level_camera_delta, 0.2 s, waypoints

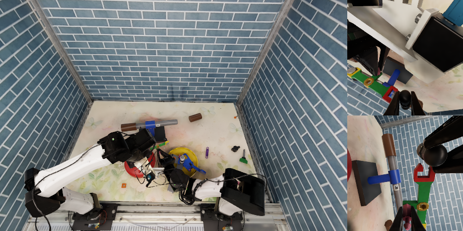R -59 709 337, -50 0 86, 14 -99 9, 10. L -123 667 298, 16 93 34, -81 32 -49, 15. Camera 899, 1 78 63, 100 -2 0

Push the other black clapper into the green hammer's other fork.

R500500500500500500490 L502500502500499499485
